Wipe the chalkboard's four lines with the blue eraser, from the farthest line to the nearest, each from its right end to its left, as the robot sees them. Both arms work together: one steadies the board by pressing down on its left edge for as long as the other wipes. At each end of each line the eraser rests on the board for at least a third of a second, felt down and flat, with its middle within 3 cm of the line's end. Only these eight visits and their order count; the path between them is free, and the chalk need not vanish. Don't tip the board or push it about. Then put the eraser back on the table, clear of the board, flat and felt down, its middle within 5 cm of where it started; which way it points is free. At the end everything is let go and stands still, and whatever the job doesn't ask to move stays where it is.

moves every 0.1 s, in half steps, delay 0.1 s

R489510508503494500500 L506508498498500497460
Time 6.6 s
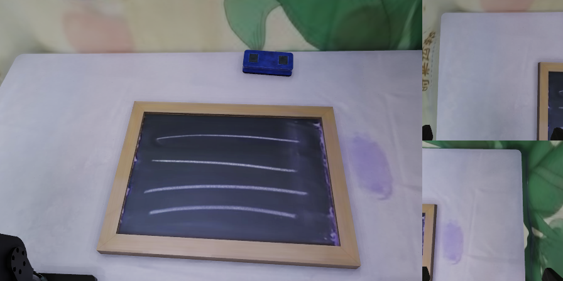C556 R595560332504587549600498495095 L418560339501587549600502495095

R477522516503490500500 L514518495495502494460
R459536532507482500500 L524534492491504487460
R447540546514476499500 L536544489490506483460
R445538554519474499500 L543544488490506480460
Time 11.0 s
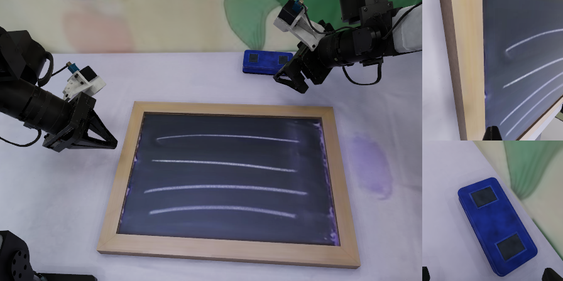C556 R535622379449569551559484579095 L452621328567574498574433493000

R481488511506492505500 L509498489495500489500
R481488511506492505500 L507498490494500492500
R484490509505494504500 L504498492496500495500
R489494505 L501498494
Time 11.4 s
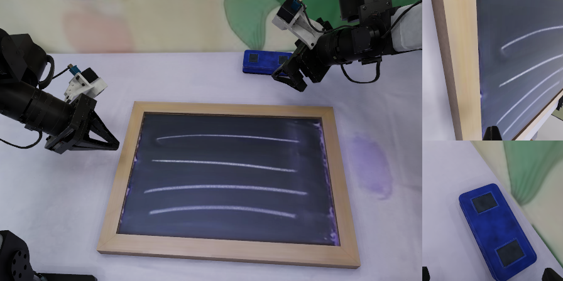C556 R533621380447568552558484580095 L454621328570572496571430493000

R495498504 L499498496
hold
hold
hold
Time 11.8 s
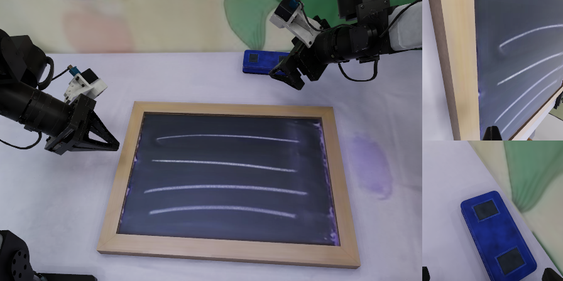C556 R532621381446566551556484581095 L454621327571571496570429494000

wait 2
R496506505
R489512513
R477524526
R471532531
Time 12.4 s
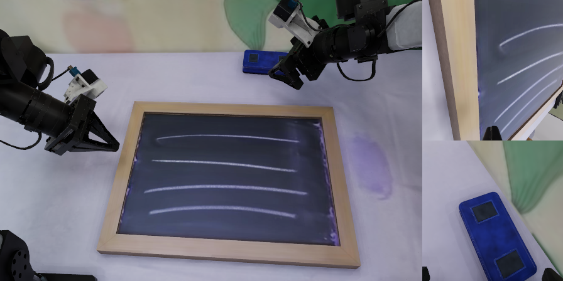C556 R531622382446566551556483581095 L454621327571571496570429494000

R475528528
R482526523
R488520524
R489516525501506502500
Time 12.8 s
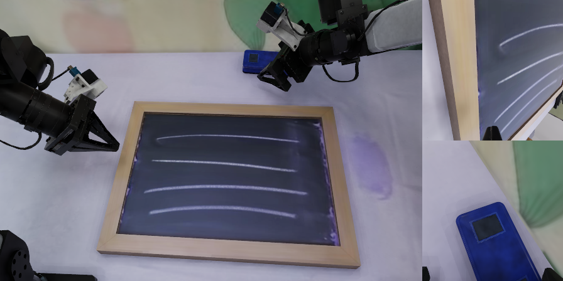C556 R526627386444567550554484583095 L454621327571571496570429494000

R492514520500506500500
R495514514500506500500
R495512514499506498500
R495514514499508498500
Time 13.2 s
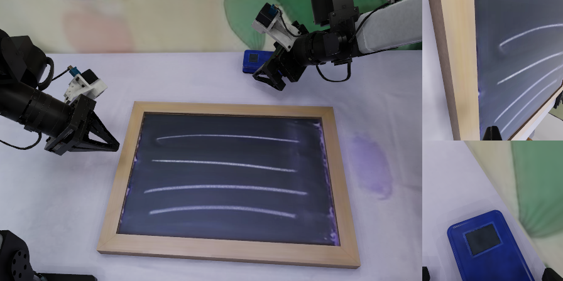C556 R524629388444566550554484583095 L454621327571571496570429494000

R495514514499508498500
R498514511499508498500
R500514510499508498500
R501510509499506498500
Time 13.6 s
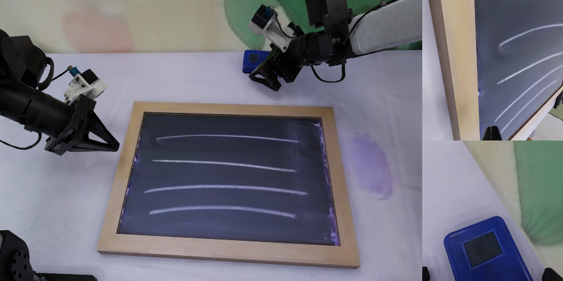C556 R523631389444566550554484583095 L454621327571571496570429494000

R503506508499506498500
R505504506499506498500
R505504504499506498500
R505506504499506498500
